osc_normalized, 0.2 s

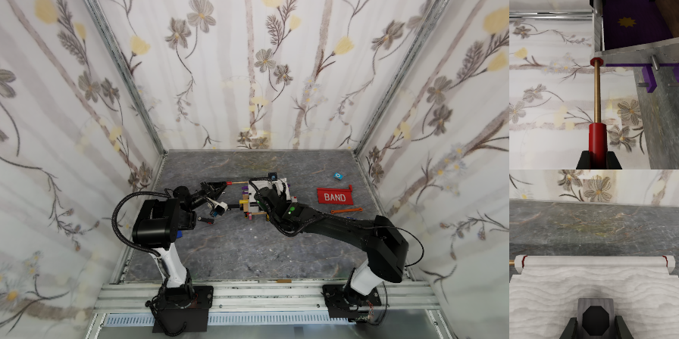R 342 -12 184, 86 6 -50, 8 -100 1, 27. L 394 182 159, 58 -82 1, 1 0 -100, 13. Camera -127 63 893, 64 -2 -77, -1 -100 1

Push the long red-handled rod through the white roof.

[0.000, 0.000, 0.000, -0.004, 0.000, 0.000, 0.72, 0.002, -0.033, 0.000, 0.000, 0.000, 0.000, 1.00]
